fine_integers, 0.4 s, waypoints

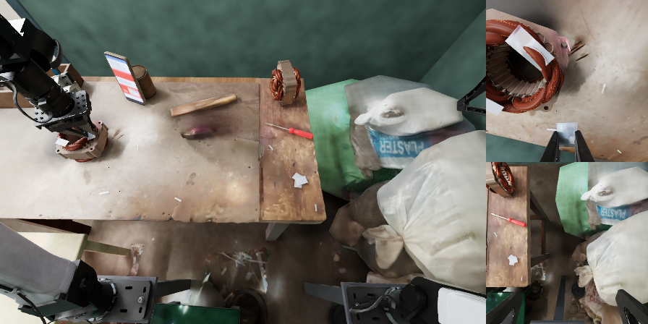R 276 -353 303, 47 0 -88, -1 -100 -1, 95. L 353 396 112, 1 0 -100, 38 -92 1, 17. Camera 53 6 543, 46 2 -89, 2 -100 -1
27580,-35254,30290,-30450,109,-7582,9453,35255,39572,11166,30765,6129,181,1696

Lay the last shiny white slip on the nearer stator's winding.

27575,-35251,30302,-30448,109,-7588,9460,37090,42378,11253,31098,3886,-290,1506
